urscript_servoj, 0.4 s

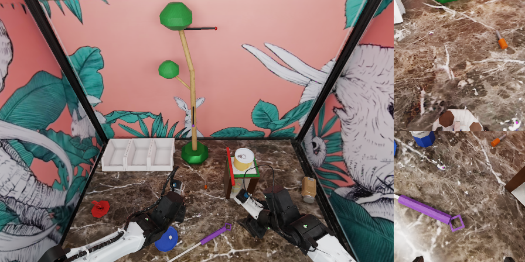R joints 26 57 47 -42 -15 -20, 228 -144 170, 41 49 -77, 77 -64 0, 60. L joints -41 79 40 -6 -19 -18, 308 102 110, 71 -21 -67, -27 -96 1, 28. Camera -48 15 882, 70 1 -71, 0 -100 -1
servoj([0.4472, 0.9994, 0.8176, -0.7318, -0.2686, -0.3504]) # right
rq_move(88) # right
servoj([-0.7208, 1.3781, 0.7054, -0.1097, -0.3233, -0.3201]) # left
rq_move(178) # left

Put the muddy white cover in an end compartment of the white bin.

rq_move(87) # right
servoj([-0.7091, 1.4130, 0.6758, -0.0690, -0.3094, -0.3049]) # left
rq_move(177) # left
